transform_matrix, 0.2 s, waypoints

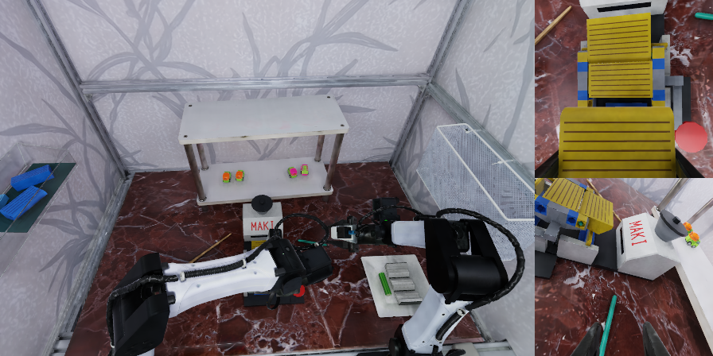R 340 -185 95, 30 87 -39, 87 -7 49, 32. L 198 -1 131, 45 13 -89, 1 -99 -14, 76. Camera -116 22 828, 70 -4 -72, -6 -100 0
right matrix: -0.400 0.868 0.295 0.340 0.486 -0.072 0.871 -0.185 0.777 0.492 -0.393 0.095; gripper: 0.032
left matrix: 0.895 0.005 0.445 0.198 -0.058 -0.990 0.128 -0.001 0.441 -0.140 -0.886 0.131; gripper: 0.076

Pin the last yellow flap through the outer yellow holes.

right matrix: -0.012 0.975 0.223 0.337 0.515 -0.185 0.837 -0.212 0.857 0.126 -0.500 0.053; gripper: 0.028
left matrix: 0.894 0.014 0.447 0.195 -0.098 -0.969 0.226 0.017 0.437 -0.246 -0.865 0.124; gripper: 0.065
